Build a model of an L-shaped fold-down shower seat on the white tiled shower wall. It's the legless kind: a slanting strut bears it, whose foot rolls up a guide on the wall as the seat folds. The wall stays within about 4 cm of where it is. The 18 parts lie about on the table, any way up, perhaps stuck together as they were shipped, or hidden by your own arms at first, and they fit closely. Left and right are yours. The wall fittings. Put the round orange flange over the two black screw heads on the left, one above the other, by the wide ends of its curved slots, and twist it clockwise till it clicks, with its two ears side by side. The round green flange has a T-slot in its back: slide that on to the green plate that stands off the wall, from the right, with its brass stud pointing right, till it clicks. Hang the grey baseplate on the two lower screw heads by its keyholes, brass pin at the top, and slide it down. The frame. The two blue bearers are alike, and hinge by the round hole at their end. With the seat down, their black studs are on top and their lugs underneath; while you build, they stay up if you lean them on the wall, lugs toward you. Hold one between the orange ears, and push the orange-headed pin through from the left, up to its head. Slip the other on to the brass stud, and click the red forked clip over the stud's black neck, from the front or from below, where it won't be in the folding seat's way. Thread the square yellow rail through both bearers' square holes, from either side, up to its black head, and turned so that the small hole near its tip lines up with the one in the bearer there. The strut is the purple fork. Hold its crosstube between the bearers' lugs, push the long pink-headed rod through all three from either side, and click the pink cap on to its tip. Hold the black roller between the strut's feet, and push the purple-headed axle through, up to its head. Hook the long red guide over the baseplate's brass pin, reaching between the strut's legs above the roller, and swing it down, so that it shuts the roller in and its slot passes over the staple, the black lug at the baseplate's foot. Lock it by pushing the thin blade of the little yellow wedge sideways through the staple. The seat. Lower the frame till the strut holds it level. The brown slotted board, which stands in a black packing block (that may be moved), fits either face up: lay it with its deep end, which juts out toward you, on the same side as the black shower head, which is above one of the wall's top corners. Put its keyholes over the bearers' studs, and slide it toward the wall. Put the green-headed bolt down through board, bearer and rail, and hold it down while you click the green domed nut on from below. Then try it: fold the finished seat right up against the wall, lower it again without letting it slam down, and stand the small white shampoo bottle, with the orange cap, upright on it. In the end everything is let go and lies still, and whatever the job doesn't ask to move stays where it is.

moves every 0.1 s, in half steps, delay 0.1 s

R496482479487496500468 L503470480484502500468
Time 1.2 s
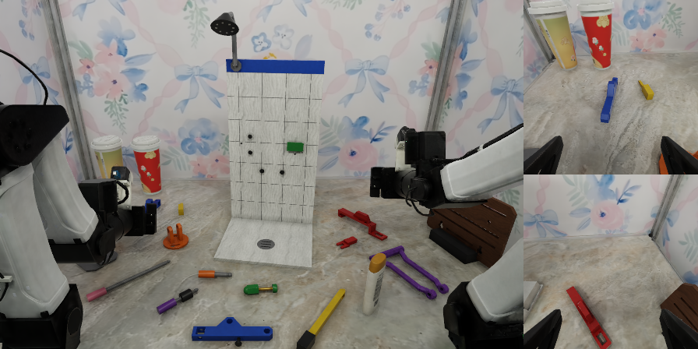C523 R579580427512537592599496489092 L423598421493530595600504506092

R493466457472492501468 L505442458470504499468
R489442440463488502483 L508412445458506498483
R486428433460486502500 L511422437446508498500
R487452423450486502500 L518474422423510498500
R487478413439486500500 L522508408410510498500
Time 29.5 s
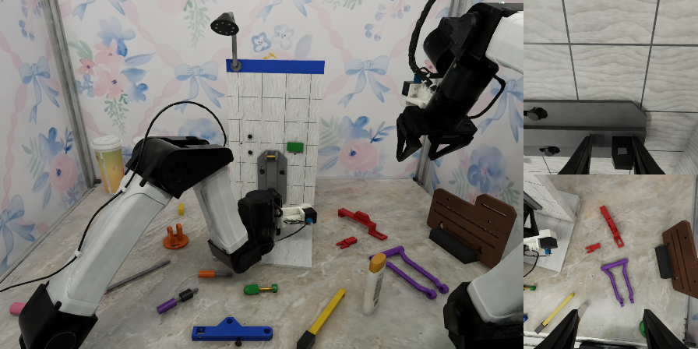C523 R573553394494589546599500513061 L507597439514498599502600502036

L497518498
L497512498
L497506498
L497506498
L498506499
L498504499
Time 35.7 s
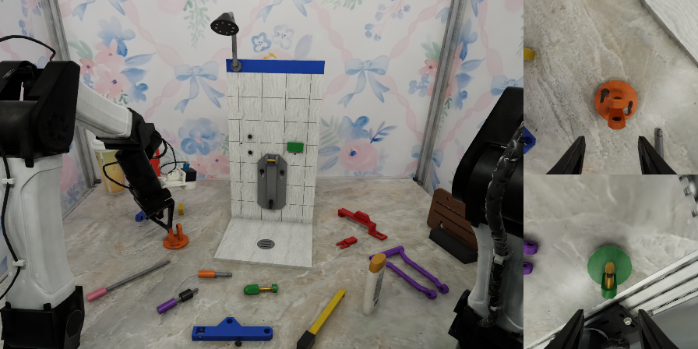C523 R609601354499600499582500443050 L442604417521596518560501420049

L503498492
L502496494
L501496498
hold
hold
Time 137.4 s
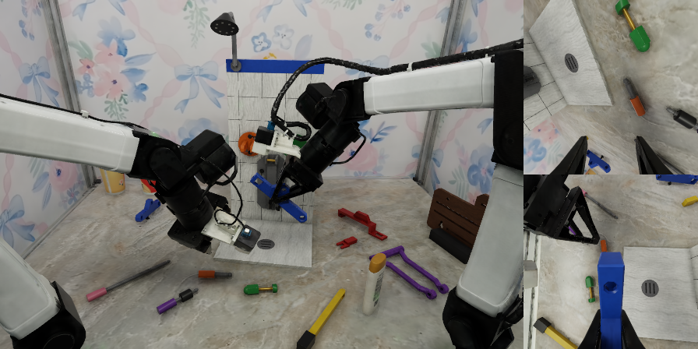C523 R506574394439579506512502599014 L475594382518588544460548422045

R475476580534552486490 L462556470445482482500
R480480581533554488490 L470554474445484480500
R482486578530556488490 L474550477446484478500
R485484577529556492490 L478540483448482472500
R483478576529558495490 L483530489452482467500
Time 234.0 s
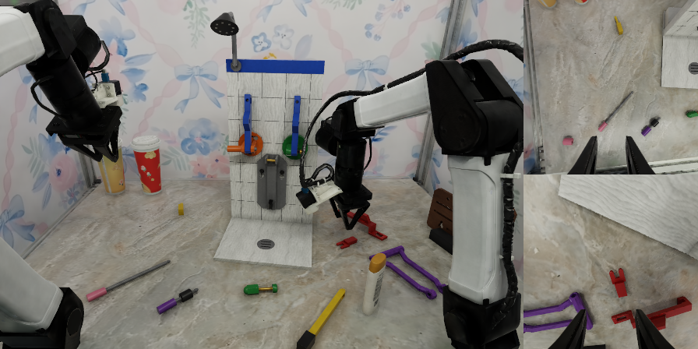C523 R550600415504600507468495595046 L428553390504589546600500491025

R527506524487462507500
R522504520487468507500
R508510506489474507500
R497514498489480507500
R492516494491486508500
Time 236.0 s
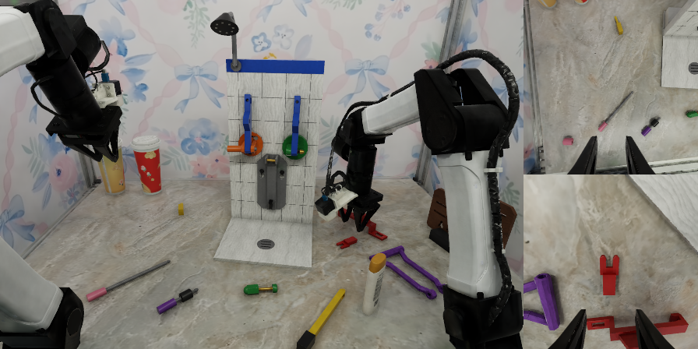C523 R556608421500600500448499585046 L428553390504589546600500491025

hold
R500496503
R502496504
R501496506
R501496506
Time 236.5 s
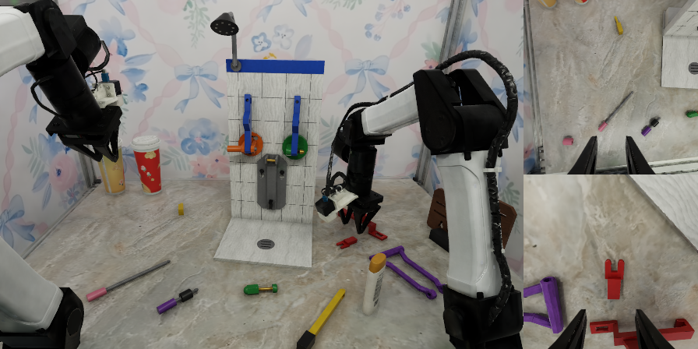C523 R556608420499600499448501585046 L428553390504589546600500491025

R499496507
R499498504
R499498504
hold
hold
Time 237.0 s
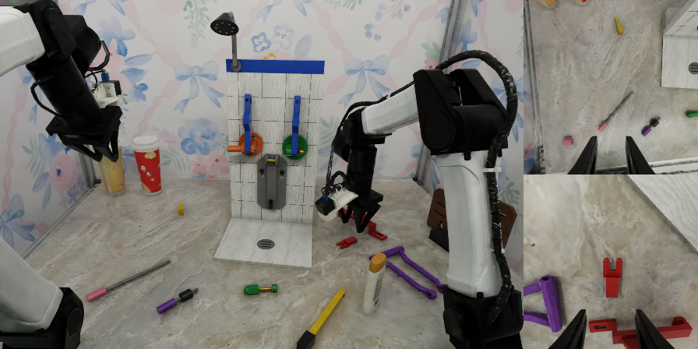C523 R556608421499600499448500585046 L428553390504589546600500491025

R500516503
R502532504501502498500
R503530502
R504538498
R505538497
R505538497
R505536497
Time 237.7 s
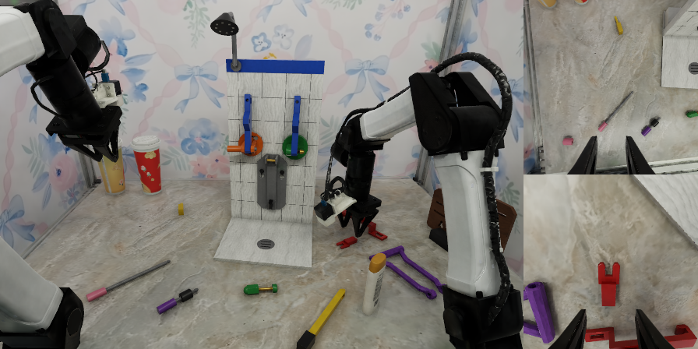C523 R556613422499600500448500585046 L428553390504589546600500491025

R504532498
R505530497
R505530497
R505528494
R505526494
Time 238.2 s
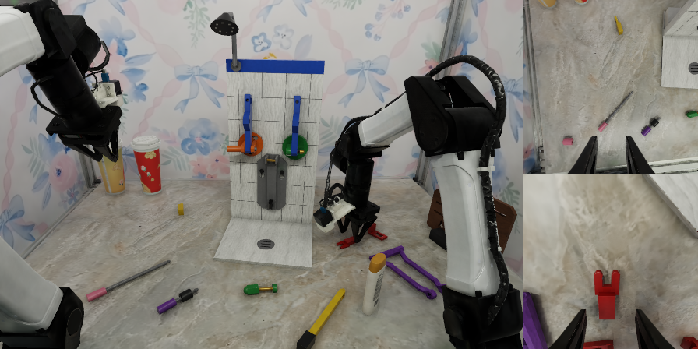C523 R556616422499600500448499586046 L428553390504589546600500491025

R505520494
R505518494
R505514491
R505514491
R506514489
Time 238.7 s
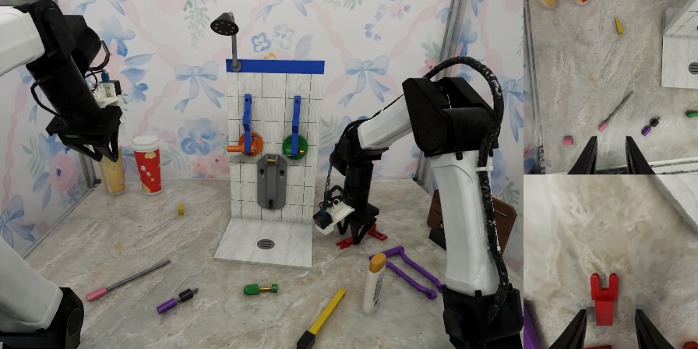C523 R556617422499600501448499586046 L428553390504589546600500491025

R506512489
R505510491
R504504498
hold
hold
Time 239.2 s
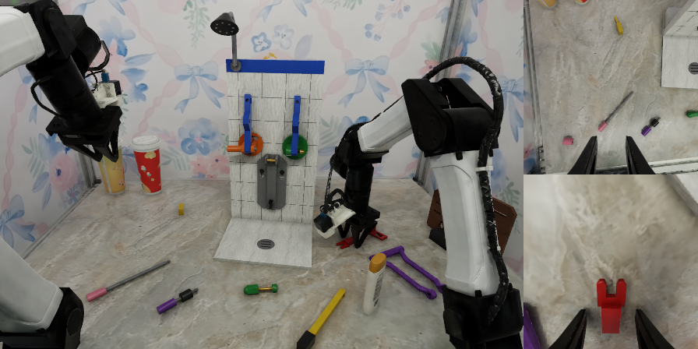C523 R556619421500600500448500586046 L428553390504589546600500491025

hold
R501500498501502498462
R501500498501502498462
R498500499500502500481
R498500499500502500494
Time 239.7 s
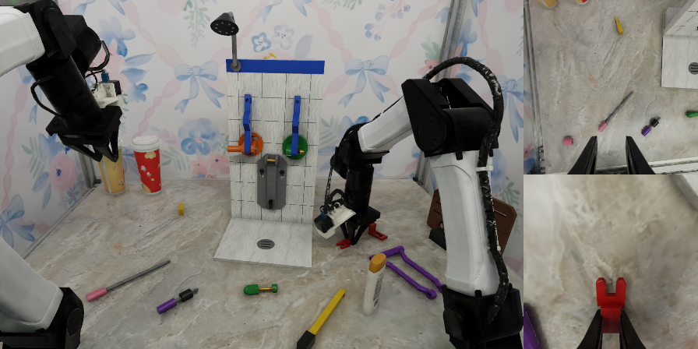C523 R557619421500600500449500586015 L428553390504589546600500491025

R498500499500500500494
R498500499500500500494
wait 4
R500480500
R501458498
R497444495500504500490
R492432494502506501490
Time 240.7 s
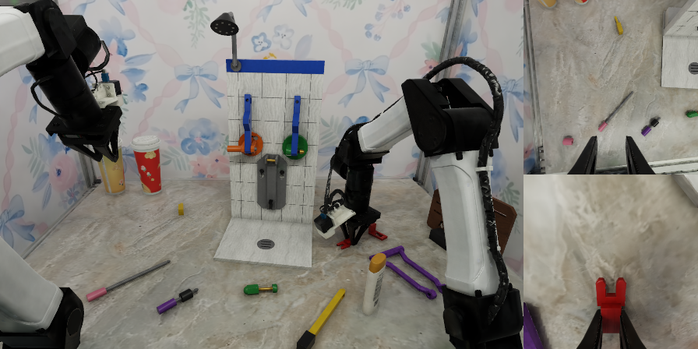C523 R557619420501600498450503586015 L428553390504589546600500491025

R485436490506520502490
R481446482508532503490
R475462473506542502490
R474476462503548502490
R477482461503550502490
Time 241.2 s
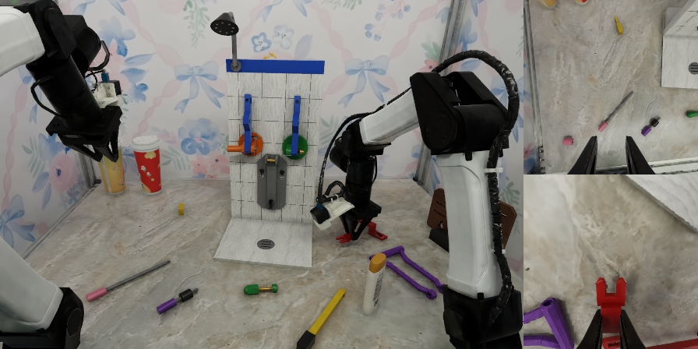C523 R555613415501600498467502594015 L428553390504589546600500491025

R476482466505552504490
R475478473508554503490
R473478476509554505490
R471480475509554505490
R471480475509554505490
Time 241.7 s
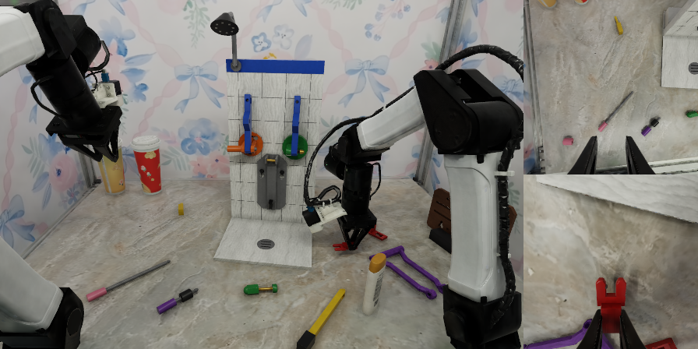C523 R552614407502600497498503600015 L428553390504589546600500491025

R470480477508554506490
R470480477508554506490
R472484478508552506490
R473490479508548506490
R476500491508534506490
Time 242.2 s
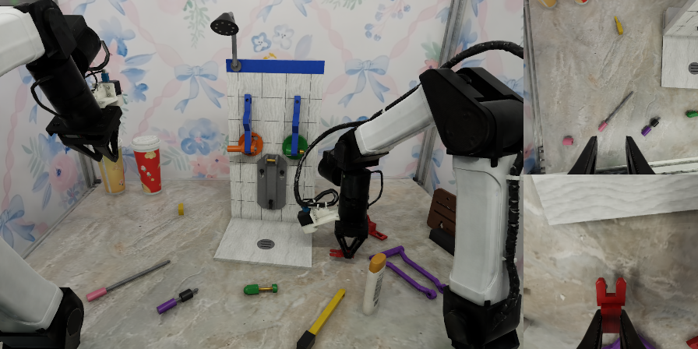C523 R549614399502600497529502596015 L428553390504589546600500491025

R480504502509522507490
R483504512509510507490
R484504513509504507490
R484504513508502506490
R486502512506500505490
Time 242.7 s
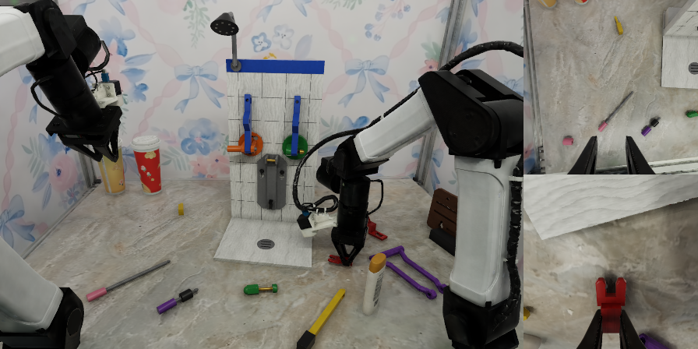C523 R548617398501600498538501592015 L428553390504589546600500491025

R486504512506498505490
R487508510505498504490
R487510507
R487506507
R487502507
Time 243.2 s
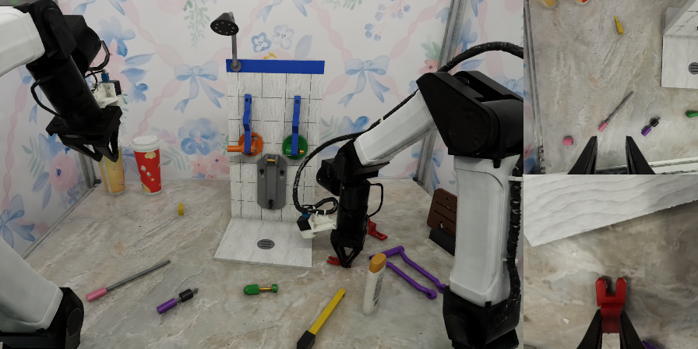C523 R548619399501600500539500592015 L428553390504589546600500491025

R488500506
R488498506
R491498505
R493498505
R496498505
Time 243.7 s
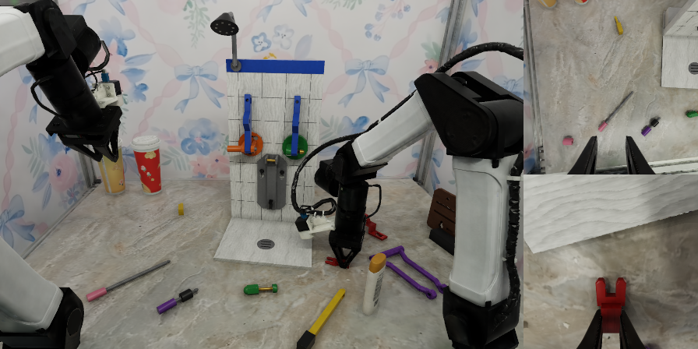C523 R547619399500600500538499592015 L428553390504589546600500491025

R496498505
R496498505
R496498505
R496498505
R496498505
R496498505
R498498503
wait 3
R500498500500500500528
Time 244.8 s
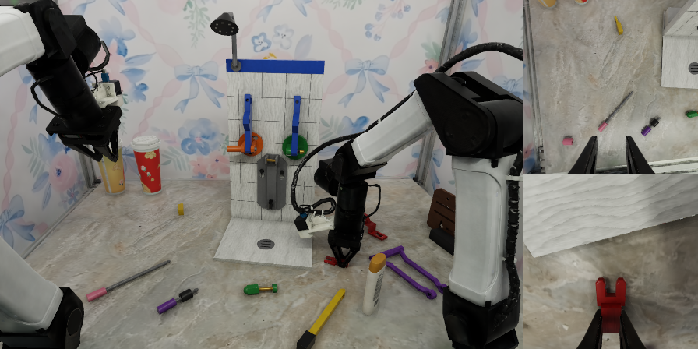C523 R547619400500600501538499592015 L428553390504589546600500491025

R500498500500500500528
R500498500500500500520
hold
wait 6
R501474498
R501450498
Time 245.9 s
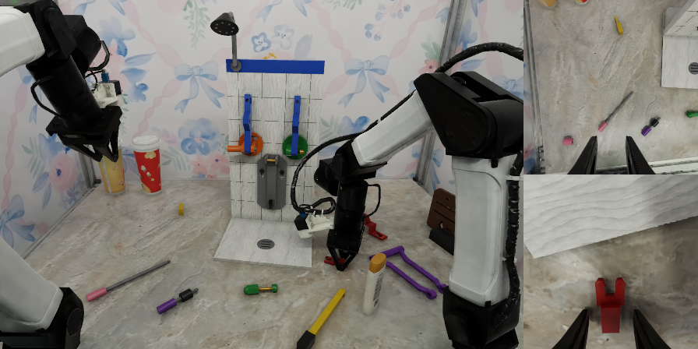C523 R546619400500600501538500592042 L428553390504589546600500491025

R507436498502500507505
R512432494506500512505
R521450486509500525500
R527470485513500535500
R530490481515500542500
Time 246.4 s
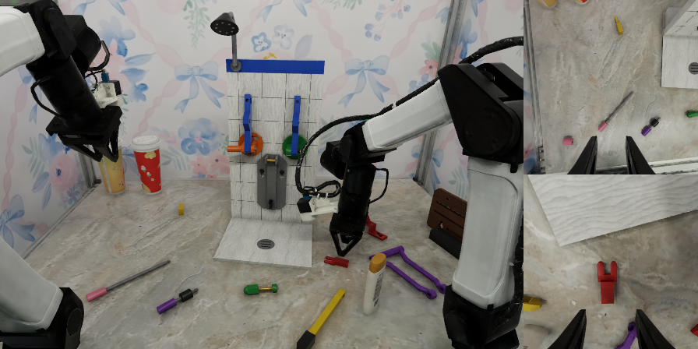C523 R548608400490599506539499592046 L428553390504589546600500491025

R522498482518496545500
R512494491523494549500
R507488498526492551500
R507486498528492552500
R507486498529490553500
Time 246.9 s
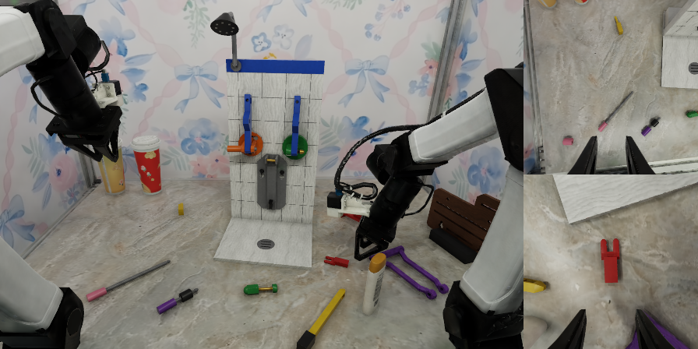C523 R555608396464592515542502591046 L428553390504589546600500491025

R504486495529490553500
R504484495529490553500
R490490497525490543500
R479494501521490529500
R472500503516490518500
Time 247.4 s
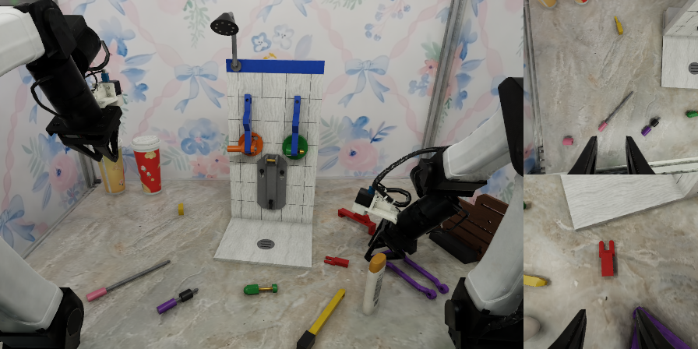C523 R558608396441577525542502591046 L428553390504589546600500491025

R475504503512492514500
R476512501507494511500
R478516498504496511500
R481516495503496510500
R487512494501498508500
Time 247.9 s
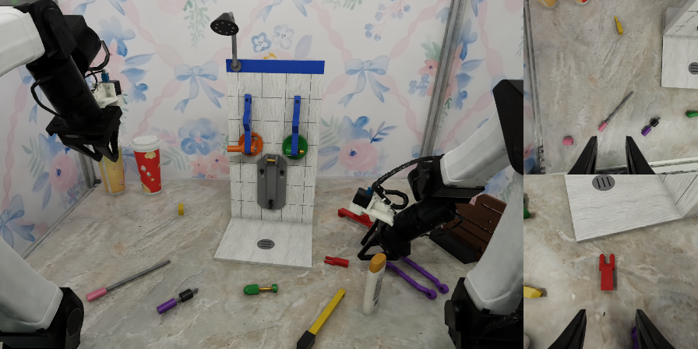C523 R555609397437573527538498592046 L428553390504589546600500491025

R489508494
R491506493
R490506490
R491508488
R493508489
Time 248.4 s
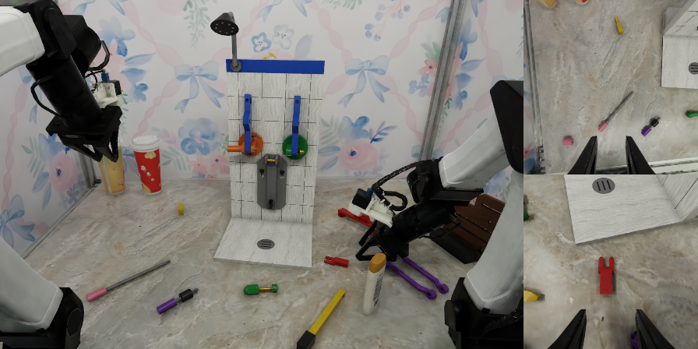C523 R554609397436572527538498593046 L428553390504589546600500491025

R495504493
hold
hold
hold
hold
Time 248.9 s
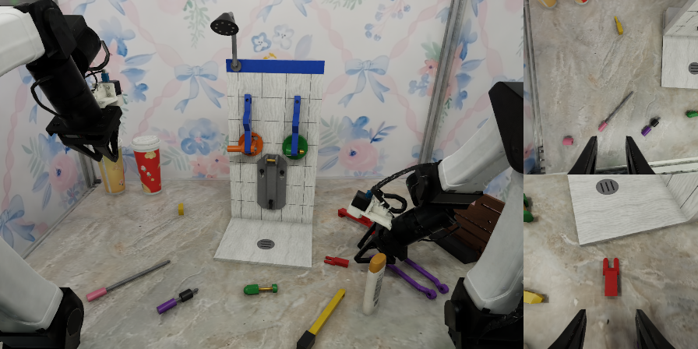C523 R553610397435571527538500593046 L428553390504589546600500491025

R491512505
R480522510
R483520509
R484520513
R490516520505504497500
R488520519504504495500
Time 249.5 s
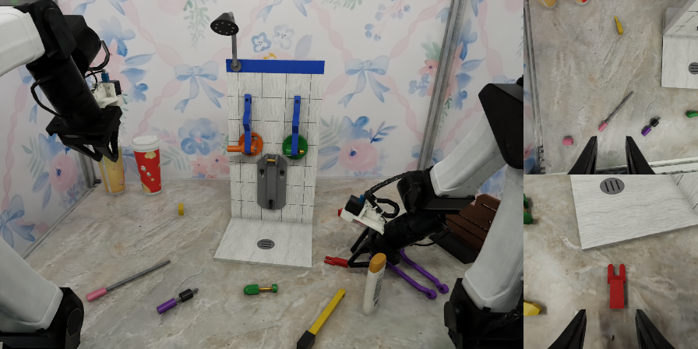C523 R549613397433570525536501593046 L428553390504589546600500491025

R491520518502504494500
R495516519502504494500
R498516519504504495500
R498516519505504494500
R498514516505504494500
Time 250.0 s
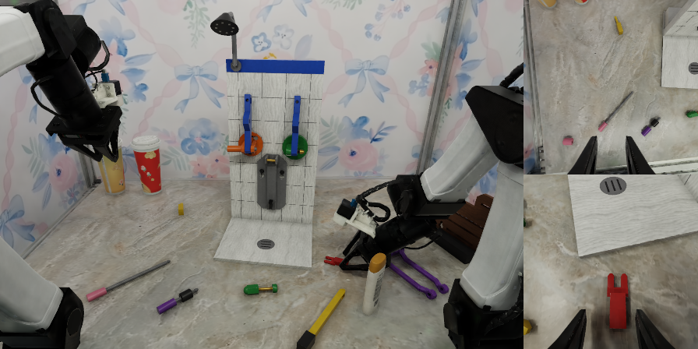C523 R546616398433570525536502593046 L428553390504589546600500491025

R499514514503504492500
R504510514502504494500
R507508511502504494500
R508506509502504494500
R508504509502504494500
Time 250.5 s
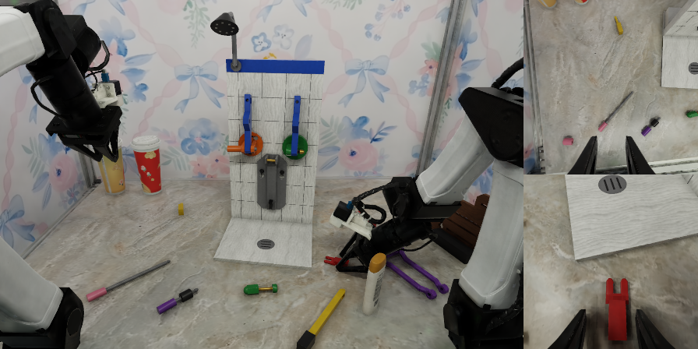C523 R545617399433570525536501593046 L428553390504589546600500491025

R508504509502504494500
R509504507502504494500
R507504508502502494500
R506502505
R503502502
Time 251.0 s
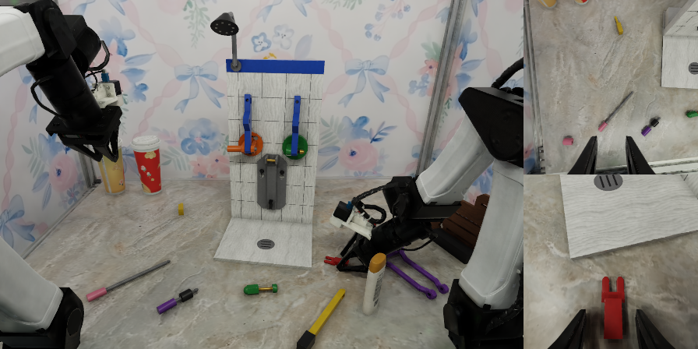C523 R546618400435571526537500593046 L428553390504589546600500491025

R500500503
hold
hold
hold
R499498502502500501462
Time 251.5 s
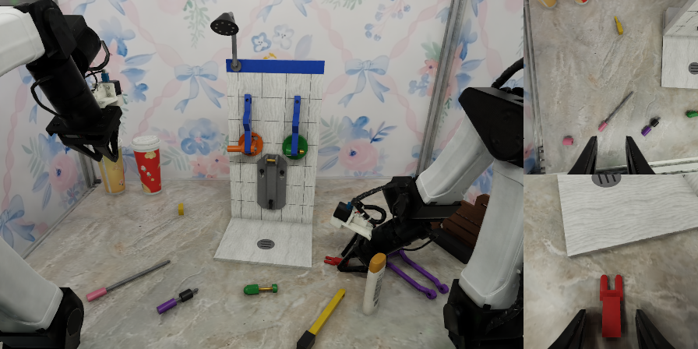C523 R546618400435572527538500593046 L428553390504589546600500491025

R499498502502500501462
R499498502502500501481
R500500500500500500493
R500500500500500500493
R498500499499500502494
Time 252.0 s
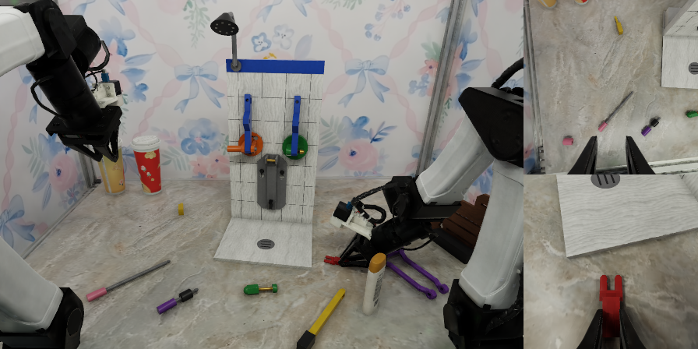C523 R546618400435571527538499593015 L428553390504589546600500491025

hold
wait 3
R498478499
R498454499
R497438500498504506490
R497424508497508510490
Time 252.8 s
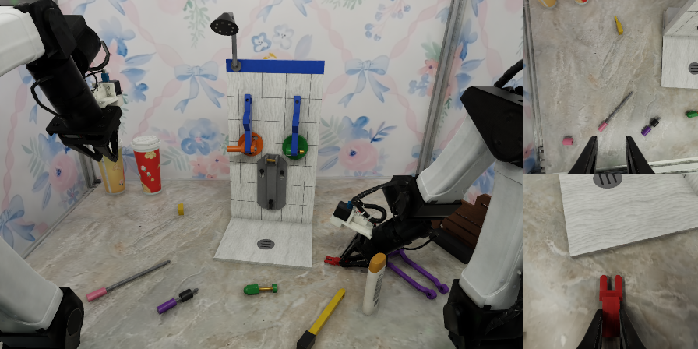C523 R546615400435572527538500592015 L428553390504589546600500491025

R488430509490516523490
R482440506480522532490
R478442506476526540490
R476438511475528544490
R472432516480530545490
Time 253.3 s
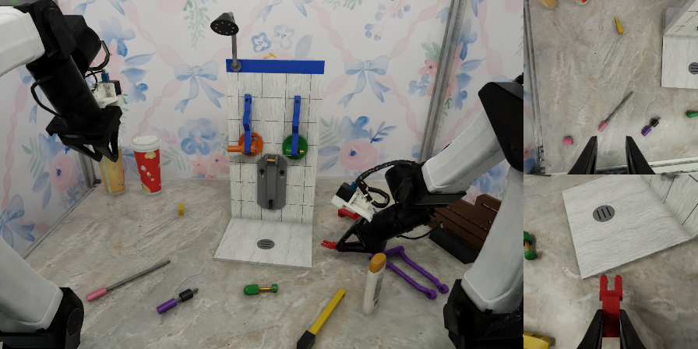C523 R542606400428564527547517586015 L428553390504589546600500491025

R469432517480530545490
R470434515479530547490
R472438513479530547490
R472438513479528547490
R473434515481530546490
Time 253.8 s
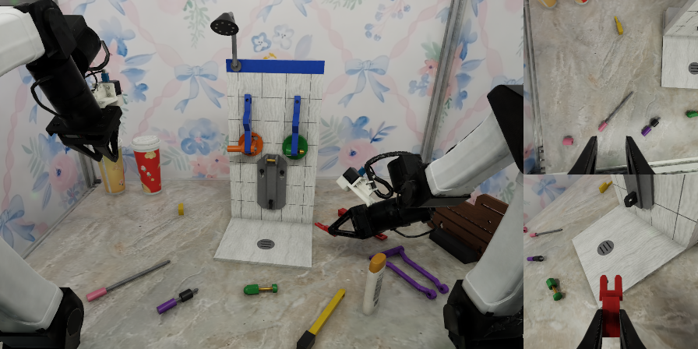C523 R538598403420549534556542571015 L428553390504589546600500491025

R474430517483530548490
R474428520483530548490
R474426523484530546490
R476424524484532546490
R480422525487534546490
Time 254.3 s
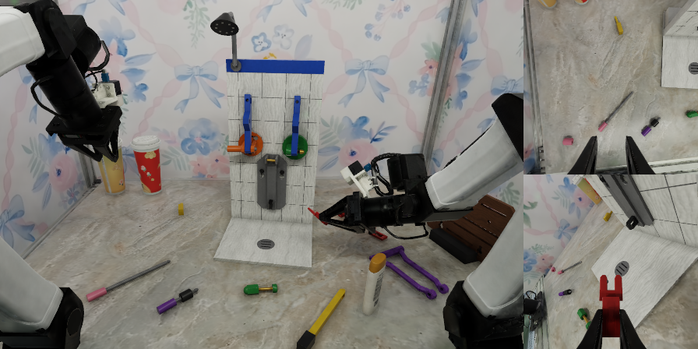C523 R532590404415534541552567552015 L428553390504589546600500491025

R483424528487536546490
R487422530487538546490
R488420531487540546490
R488420531487542546490
R491420531487542546490
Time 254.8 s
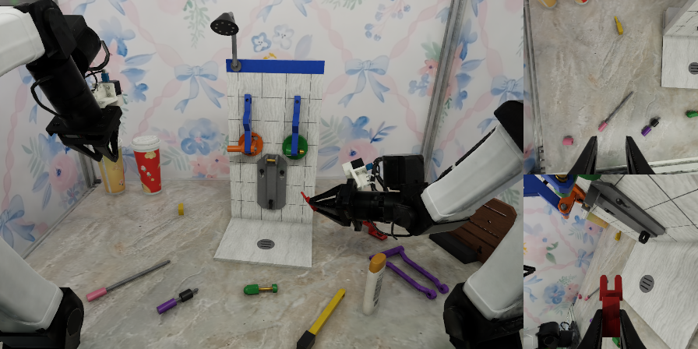C523 R526582405417521551541586532015 L428553390504589546600500491025

R494422531487542546490
R498422532486544547490
R499424530486544547490
R501422531486544547490
R502420532487546549490
